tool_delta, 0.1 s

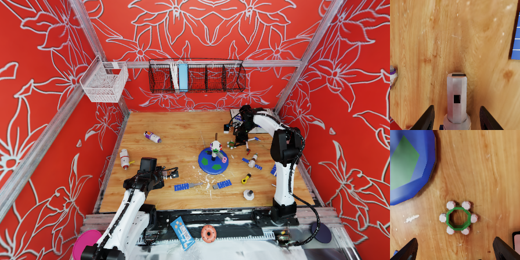R 256 792 583, -31 95 2, 12 2 99, 89. L -176 789 346, 13 84 53, 19 50 -84, 53. Camera 863, 0 77 64, 100 -1 0

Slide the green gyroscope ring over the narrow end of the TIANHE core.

R497506505498495501501 L500500500500500500501
